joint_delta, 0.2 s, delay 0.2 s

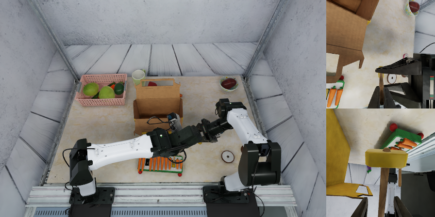R joints 3 86 62 -76 -51 72, 213 -163 173, -14 77 -62, -97 -24 -8, 35. L joints -74 104 93 -42 -26 -83, 202 -132 220, 57 -40 -72, 13 -82 56, 7. Camera -140 -36 950, 55 1 -83, 0 -100 -2

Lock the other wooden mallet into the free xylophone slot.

R446463540407585433495 L498497502491487500493
